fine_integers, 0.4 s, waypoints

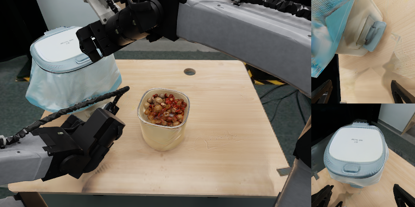R 344 138 316, 55 63 -56, 75 -66 0, 93. L 243 208 84, 73 34 -59, -21 -72 -66, 92. Camera -77 0 568, 67 2 -75, 2 -100 0
34420,13809,31612,-22517,-10228,-12002,9266,24250,20794,8432,-22989,6294,-9205,9235

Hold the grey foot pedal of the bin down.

done
